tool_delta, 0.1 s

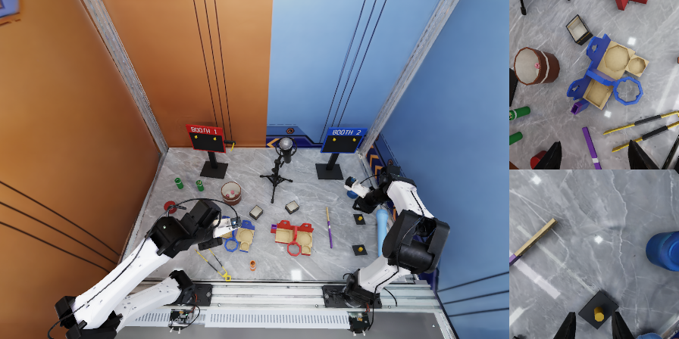R 436 795 444, -17 95 25, 74 -5 67, 31. L -133 692 292, 24 86 44, 26 38 -89, 56. Camera 892, 0 78 63, 100 1 0

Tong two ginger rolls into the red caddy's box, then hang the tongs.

R468506501504498495499 L479528519493488521499
